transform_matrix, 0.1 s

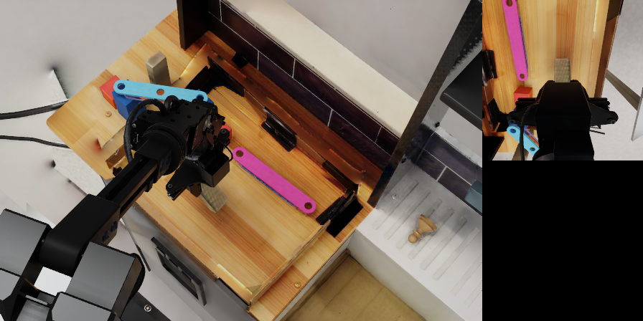R 235 84 75, 0 -2 -100, -100 3 0, 24. Camera 28 -152 857, 30 25 -92, 64 -77 0
matrix: -0.027 -1.000 -0.002 0.235 -1.000 0.027 -0.016 0.084 0.016 0.002 -1.000 0.075; gripper: 0.024

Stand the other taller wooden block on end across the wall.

matrix: -0.050 -0.998 0.024 0.245 -0.973 0.054 0.224 0.103 -0.225 -0.012 -0.974 0.083; gripper: 0.014
